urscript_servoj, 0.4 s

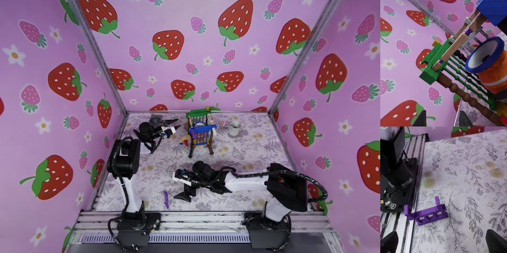R joints 64 96 46 17 -25 -6, 130 122 115, -4 87 -49, 99 -3 -14, 93. L joints -3 113 55 69 59 44, 453 131 220, 44 -89 10, -50 -34 -79, 34. Camera -124 55 882, 64 0 -77, 0 -100 -1
servoj([1.1168, 1.6696, 0.7963, 0.2944, -0.4350, -0.1034]) # right
rq_move(2) # right
servoj([-0.0530, 1.9766, 0.9664, 1.2100, 1.0222, 0.7648]) # left
rq_move(163) # left

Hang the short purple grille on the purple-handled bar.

servoj([1.1507, 1.7696, 0.7876, 0.3866, -0.5028, -0.2746]) # right
rq_move(0) # right
rq_move(162) # left
